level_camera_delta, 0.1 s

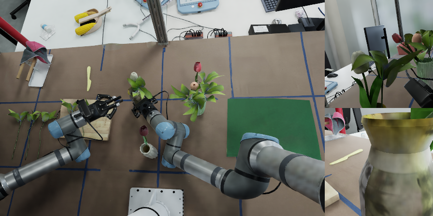R -287 1036 424, -55 45 71, 79 0 61, 70. L -337 869 363, 84 20 50, 47 18 -87, 17. Camera 1093, -14 93 33, 99 15 0

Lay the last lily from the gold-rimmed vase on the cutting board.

R500500500500500500459 L518504512500501500499
